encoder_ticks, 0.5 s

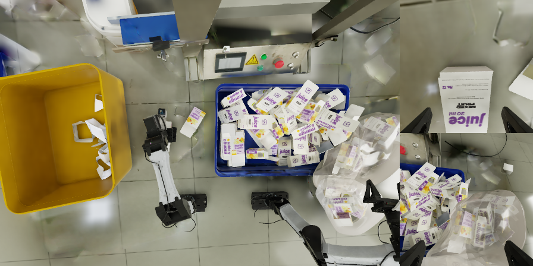R joints -66 89 123 -88 -37 -55, 218 -459 415, 75 -18 -64, -6 -98 20, 95. L joints 17 114 86 -56 3 22, 380 334 70, 12 -1 -99, -7 -100 0, 84. Camera 476 221 1063, -11 -6 -99, 0 -100 6
1293,3062,3450,1043,1622,1417,95,2247,3344,3023,1413,2077,2294,84

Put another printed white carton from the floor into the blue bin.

1293,3062,3450,1043,1622,1417,95,2246,3375,3004,1444,2074,2292,85
